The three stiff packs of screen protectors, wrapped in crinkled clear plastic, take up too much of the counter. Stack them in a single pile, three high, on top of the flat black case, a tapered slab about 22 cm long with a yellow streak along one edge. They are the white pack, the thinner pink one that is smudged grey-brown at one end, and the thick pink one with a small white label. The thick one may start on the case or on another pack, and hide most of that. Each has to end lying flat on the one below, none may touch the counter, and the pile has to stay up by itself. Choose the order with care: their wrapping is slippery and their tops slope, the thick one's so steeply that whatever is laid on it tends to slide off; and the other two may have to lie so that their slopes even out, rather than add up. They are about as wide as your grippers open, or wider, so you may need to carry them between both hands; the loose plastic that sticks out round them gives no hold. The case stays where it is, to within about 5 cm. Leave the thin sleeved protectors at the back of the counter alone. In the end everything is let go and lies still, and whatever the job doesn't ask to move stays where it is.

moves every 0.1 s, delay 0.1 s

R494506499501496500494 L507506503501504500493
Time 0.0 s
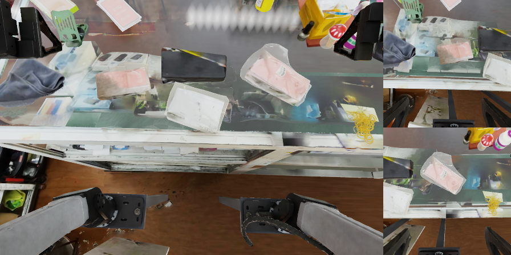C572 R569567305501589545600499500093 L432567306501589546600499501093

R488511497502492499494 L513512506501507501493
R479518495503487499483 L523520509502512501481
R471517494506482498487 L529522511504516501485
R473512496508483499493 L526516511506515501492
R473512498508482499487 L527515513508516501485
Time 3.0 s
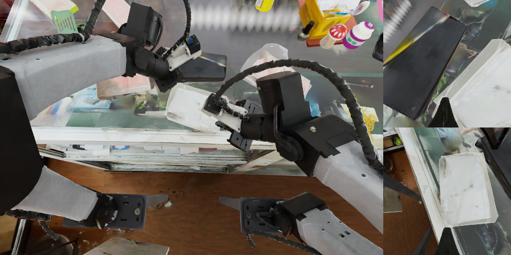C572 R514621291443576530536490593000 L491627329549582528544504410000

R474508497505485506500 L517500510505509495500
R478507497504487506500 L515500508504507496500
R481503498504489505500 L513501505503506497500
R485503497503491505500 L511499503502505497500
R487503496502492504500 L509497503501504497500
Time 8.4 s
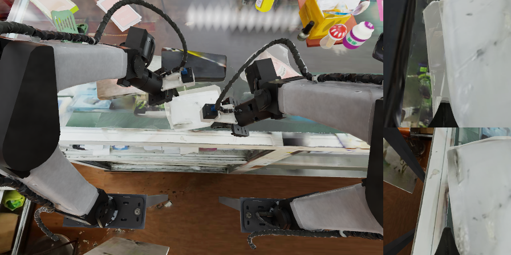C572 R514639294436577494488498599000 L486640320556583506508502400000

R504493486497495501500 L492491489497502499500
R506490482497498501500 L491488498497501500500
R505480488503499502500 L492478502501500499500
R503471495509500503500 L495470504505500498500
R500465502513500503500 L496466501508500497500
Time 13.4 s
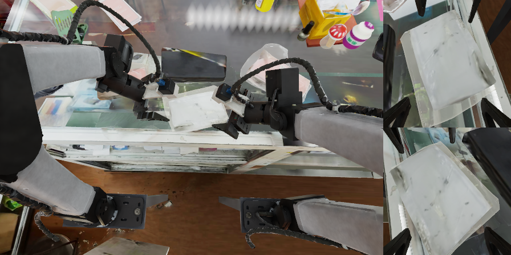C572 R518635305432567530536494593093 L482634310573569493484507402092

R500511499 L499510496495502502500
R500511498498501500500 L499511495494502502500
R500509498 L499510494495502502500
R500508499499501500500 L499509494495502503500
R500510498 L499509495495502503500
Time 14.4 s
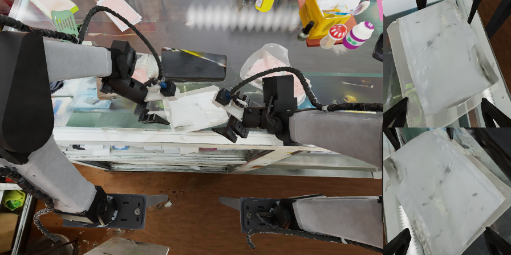C572 R518640304433568529538498592093 L482639309572568488483500401092

L498503496497501503500
L498503496498501503500
L498502496498501502500
L498502496498501502500
L498502496498501502500
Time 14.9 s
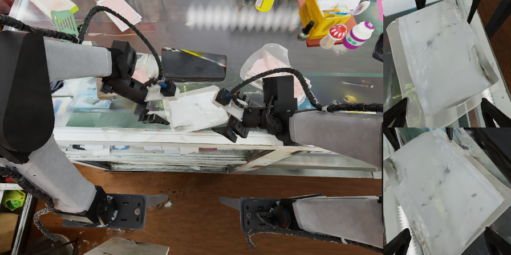C572 R518640304433568530538497592093 L482639309572568487483500401092

L498502496498501503500
L498502496498501503500
L498502497498501502500
L498502497
L498502497
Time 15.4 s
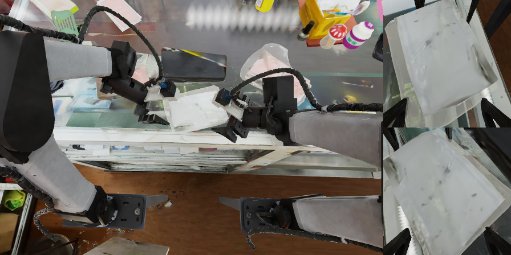C572 R518640304433568530538497592093 L482639309572569487483499402092

L499502497
L499502497
L499502497
L498502498
L499502498
L499502498
L499502498
L499501498
L499501498
R495500500499500500494 L503502498499500501494
R491500501498500500494 L508503498499501501494
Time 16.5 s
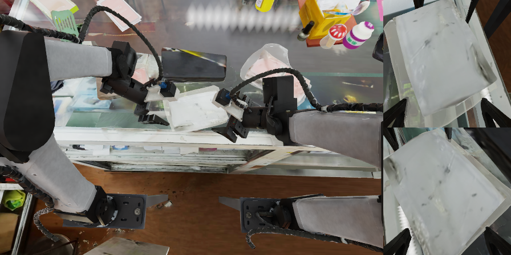C572 R518640304433568530538497592092 L482639309571569486482499402091

R489499502498501500490 L513503498500501500490
R487498504498501499494 L515504499500500500493
R487495506499502499490 L515504500500499499490
R483495503498500500493 L517504501501499498493
R483495500498498502492 L515503502502499498492
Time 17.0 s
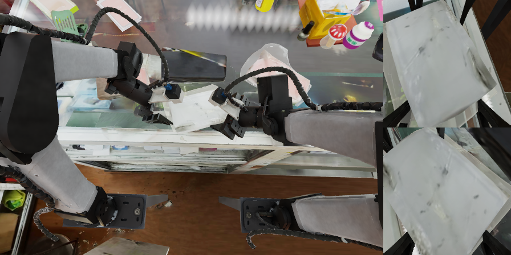C572 R517641305436571531542498591079 L484640308570569484481497402078

R483495498499496503494 L515503500501500497494
R484494497499495503494 L514502499501501497495
R483494496500494503500 L515501499501501497500
R483494496500494503500 L515502498500501497500
R483494496500494503500 L515501498500501497500
R483494496500494503490 L515502498500501497494
R483494496500494503490 L515502498500501497494
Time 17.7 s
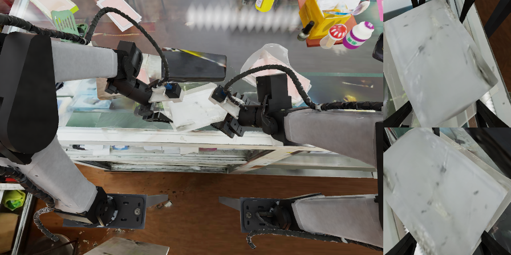C572 R517642306438572532544499590075 L484640308570570486482498402074

R483494496500494503504 L515501498500501497494
R482494495500494504500 L516501497500501496500
R482494495500494504500 L516501497500501496500
R482494495500494504500 L516501497500501496500
R482487495500494504504 L516493497500501496505
R482479495500494504500 L516485497500501496500
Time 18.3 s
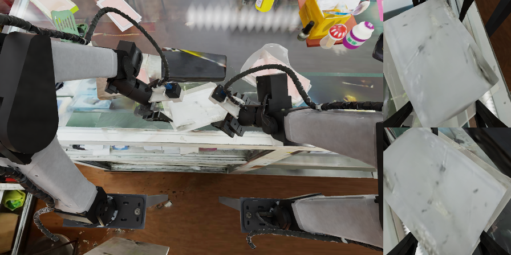C572 R518642306438572532544498590073 L484640309570570486482498402072

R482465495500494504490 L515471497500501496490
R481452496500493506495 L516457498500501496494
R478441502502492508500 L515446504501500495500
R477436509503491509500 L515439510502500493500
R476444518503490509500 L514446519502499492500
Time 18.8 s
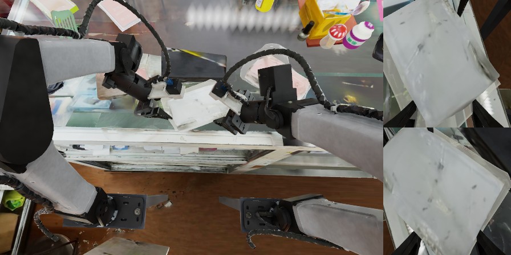C572 R519634306443576531546499589067 L484634309567573485482497402066

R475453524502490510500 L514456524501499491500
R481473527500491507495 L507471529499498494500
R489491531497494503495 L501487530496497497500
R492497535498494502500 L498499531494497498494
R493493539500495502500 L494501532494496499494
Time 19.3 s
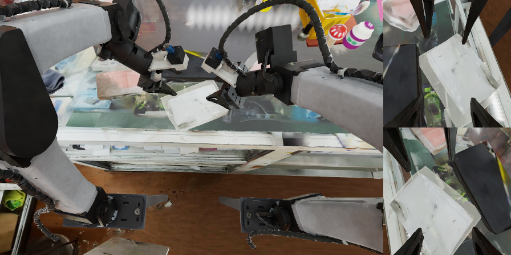C572 R511623318435571527538500592062 L488621322571569489482504402064

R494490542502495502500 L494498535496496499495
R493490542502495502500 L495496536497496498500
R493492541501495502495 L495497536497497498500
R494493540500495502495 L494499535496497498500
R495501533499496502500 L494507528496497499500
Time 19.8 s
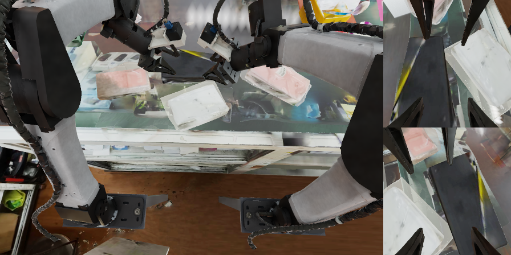C572 R509623336434571525534500594059 L486621339572569492486503401058

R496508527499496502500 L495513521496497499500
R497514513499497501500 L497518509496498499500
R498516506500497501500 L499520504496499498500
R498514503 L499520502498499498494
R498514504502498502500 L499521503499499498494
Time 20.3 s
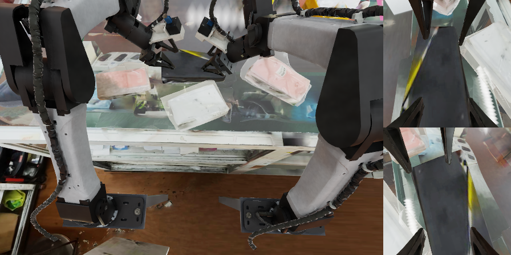C572 R508628344433571522532501595058 L485627346572569491488499401057

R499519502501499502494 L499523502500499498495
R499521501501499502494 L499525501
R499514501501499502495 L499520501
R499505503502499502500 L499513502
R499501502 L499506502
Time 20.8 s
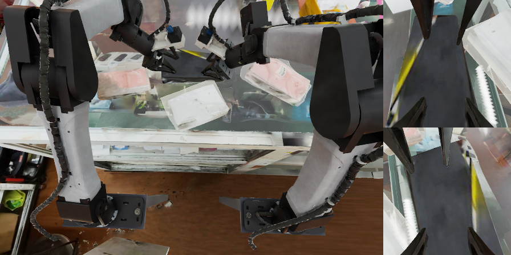C572 R508635344433571522532501595051 L485634346572569490488499401051

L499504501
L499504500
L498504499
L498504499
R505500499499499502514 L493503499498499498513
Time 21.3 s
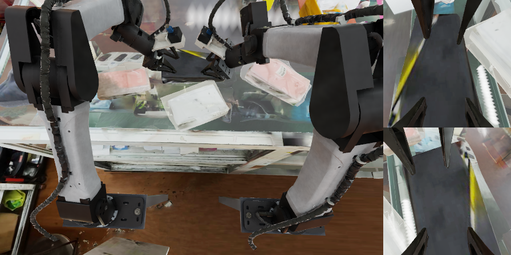C572 R508635345433571523532500595051 L485635347572569491488500401051

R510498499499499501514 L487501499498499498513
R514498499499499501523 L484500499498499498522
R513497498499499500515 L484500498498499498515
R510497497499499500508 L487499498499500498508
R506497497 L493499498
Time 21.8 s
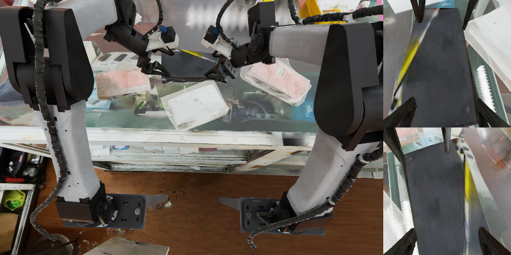C572 R512635345432569523531500595078 L480635347572569492489500401078

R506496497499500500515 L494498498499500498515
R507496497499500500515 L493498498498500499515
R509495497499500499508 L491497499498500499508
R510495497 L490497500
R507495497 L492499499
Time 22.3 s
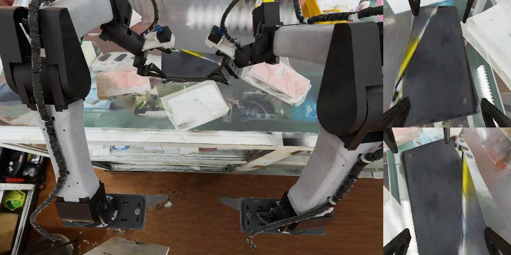C572 R514635345431569523531499595093 L478634347572569492488501401092

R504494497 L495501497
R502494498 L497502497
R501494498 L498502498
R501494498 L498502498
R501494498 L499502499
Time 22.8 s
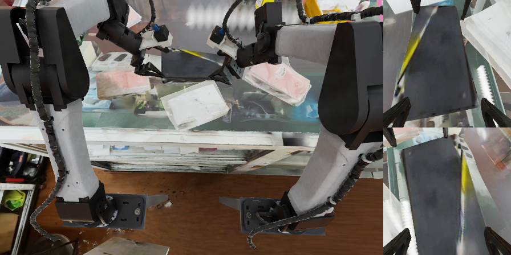C572 R515635345431569523531499595093 L476633347572569492488500401092

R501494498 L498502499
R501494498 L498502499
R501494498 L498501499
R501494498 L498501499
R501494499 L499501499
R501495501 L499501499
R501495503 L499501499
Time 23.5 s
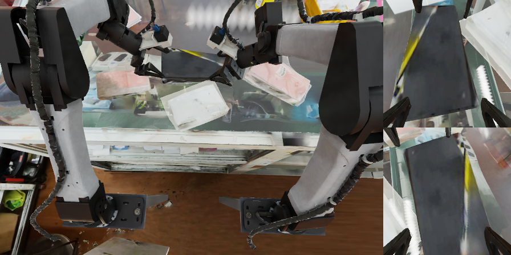C572 R515635344431570521530501595093 L476633346572569491488500401092

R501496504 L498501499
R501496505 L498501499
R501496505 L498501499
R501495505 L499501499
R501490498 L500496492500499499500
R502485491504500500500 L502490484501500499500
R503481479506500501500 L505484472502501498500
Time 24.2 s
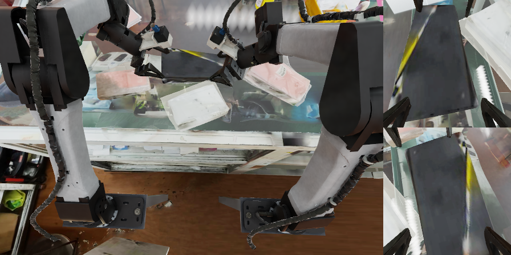C572 R516634343432570520530503595093 L476634345572568490488499401092

R503479471508500501500 L508472467506501499500
R503482474509499501500 L509470471508501499500
R502485475510499501500 L511472472511501499500
R502490473511499502500 L514478470511502499500
R502494474510499502500 L513485471509501499500
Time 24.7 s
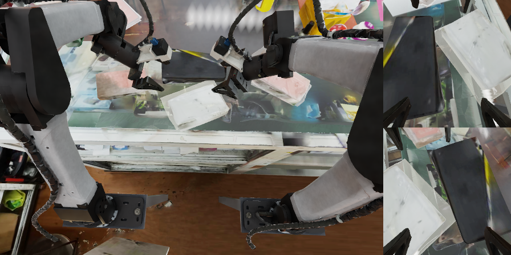C572 R517628329431569522530500595093 L478629331573568490486501401092

R501495479511499502500 L512489475509501498500
R500496486512498502500 L510492482509500498500
R500498487511498502500 L508494483508500498500
R499497490510498502500 L508493487507500498500
R499496494510499503500 L508492490507500498500
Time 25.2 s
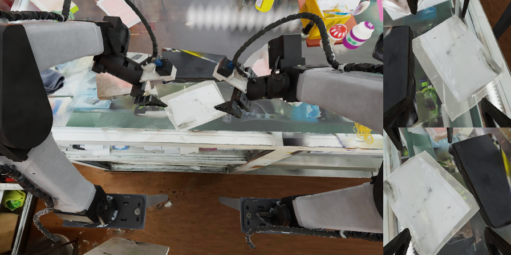C572 R519629316431568524530496595093 L481629319573568492483506402092

R498495498509499503500 L507492493506499498500
R498496500508499503500 L507493494506499498500
R498497501507499503500 L506494496505499498500
R498499499507499503500 L506495496505499498500
R498500498506499502500 L506495496505499498500
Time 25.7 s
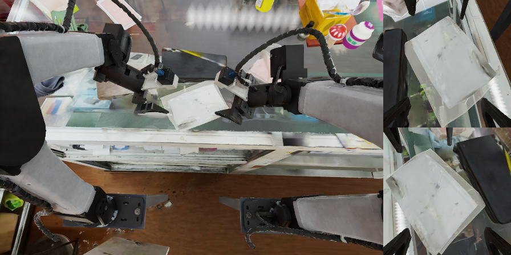C572 R519630313431567527530493595093 L482630315573568494483509402092

R498499499507498502500 L506495494504500498500
R498497502507498502500 L505493497504500498500
R497496504506499502500 L504492500504500498500
R497495505506499503500 L504491501504499498500
R497495505506499503500 L504491500503499498500
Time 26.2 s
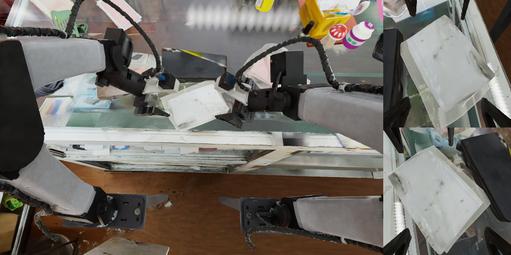C572 R519631311431567527529491595093 L483631313573568494483510402092

R497495504505499502500 L504491499503499498500
R498495504505499502500 L504490500503499498500
R498495504505499502500 L504490499503500498500
R498495504505499502500 L504490500503500498500
R498496503505499502500 L504490500503500498500
